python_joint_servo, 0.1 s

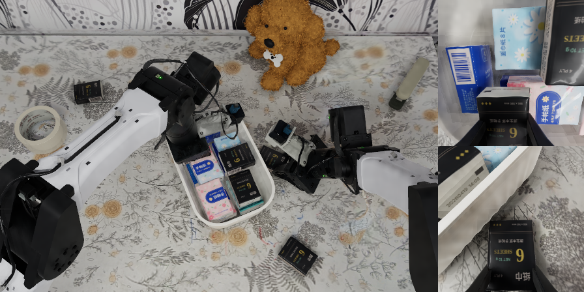R joints 7 115 61 -11 -34 -45, 400 -156 14, 29 61 -74, 88 -47 -4, 39. L joints -33 134 119 -66 3 34, 409 32 70, 12 -11 -99, -92 -38 -7, 38. Camera 52 -39 808, 44 2 -90, 2 -100 -1
right.servo_j([0.127, 1.999, 1.065, -0.184, -0.601, -0.790])
right.gripper.move(0.039)
left.servo_j([-0.571, 2.333, 2.073, -1.153, 0.050, 0.601])
left.gripper.move(0.038)

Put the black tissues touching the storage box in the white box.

right.servo_j([0.131, 1.981, 1.082, -0.249, -0.585, -0.783])
right.gripper.move(0.025)
left.servo_j([-0.573, 2.316, 2.063, -1.149, 0.053, 0.600])
left.gripper.move(0.053)
